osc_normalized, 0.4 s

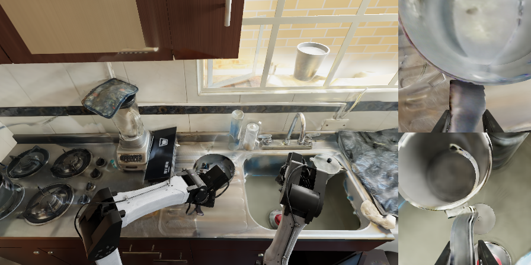R 403 -452 153, 31 -32 -89, -71 -70 0, 28. L 264 -43 298, 39 -3 -92, -18 -98 -4, 37. Camera -116 -62 1043, 70 4 -71, 2 -100 -3

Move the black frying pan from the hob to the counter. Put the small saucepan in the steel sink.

[0.001, -0.001, 0.001, 0.002, 0.003, -0.001, 1.00, 0.008, -0.018, -0.161, 0.005, -0.009, 0.005, 1.00]
